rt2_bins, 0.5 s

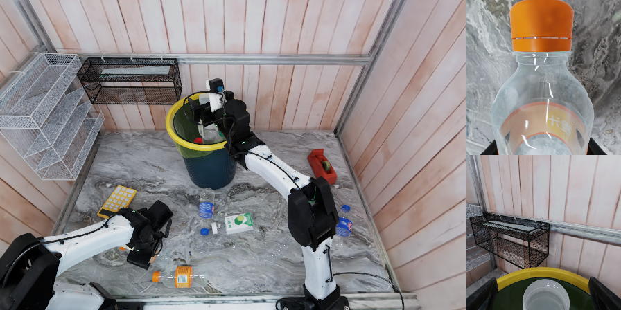R 535 19 376, 85 52 10, 52 -86 0, 90. L 166 212 23, 3 13 -99, 95 -30 -1, 58. Camera -119 -50 874, 64 -2 -77, -2 -100 1

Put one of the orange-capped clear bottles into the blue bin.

0 127 127 129 128 128 128 0 128 128 129 128 128 128 168
